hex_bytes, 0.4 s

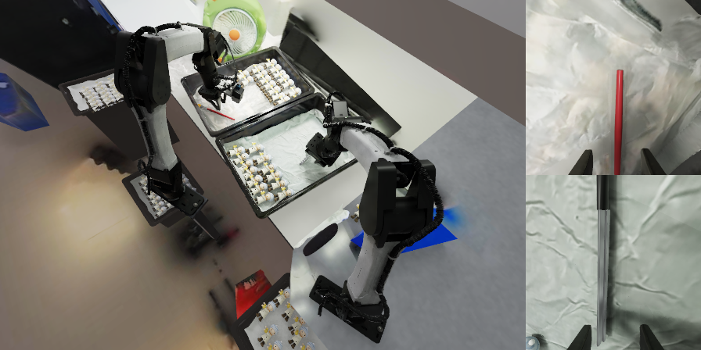R 176 679 408, -21 95 23, 75 31 -58, 36. L -155 633 610, 14 99 -9, -42 -2 -91, 35. Camera 721, 0 90 45, 100 0 0

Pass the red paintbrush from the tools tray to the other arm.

7E879A5BB8159117359EA7FE7FA7FD7FC7EF7FD9CD
